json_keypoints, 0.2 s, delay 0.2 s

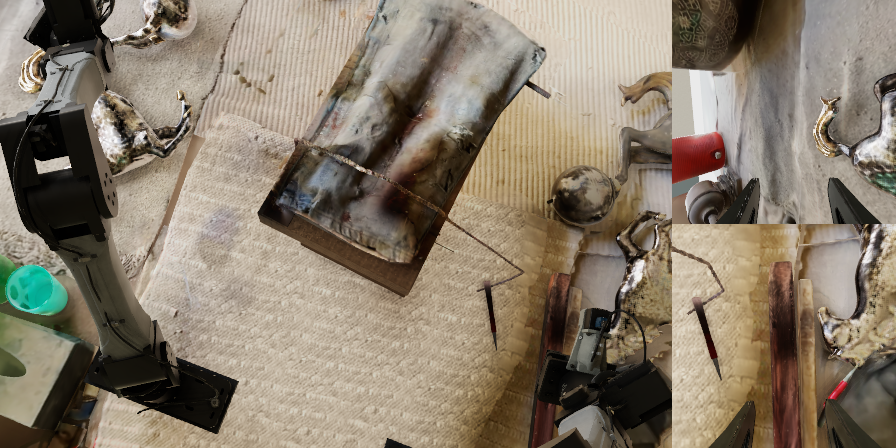R 238 -332 116, 50 7 -86, 13 -99 0, 52. L 435 590 196, 28 74 -61, 2 -65 -76, 49. Camera 24 -43 1229, 25 9 -96, 35 -94 0
{"right": {"points": [178.5, -340.4, 219.8, 233.3, -296.0, 116.2, 243.0, -367.6, 115.9]}, "left": {"points": [401.0, 501.4, 270.0, 435.7, 567.4, 169.8, 434.4, 612.1, 222.6]}}

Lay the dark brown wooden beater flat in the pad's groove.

{"right": {"points": [175.1, -340.5, 181.0, 227.9, -294.5, 77.1, 239.1, -365.7, 76.3]}, "left": {"points": [400.9, 501.4, 269.9, 435.7, 567.0, 169.3, 434.3, 612.5, 223.1]}}
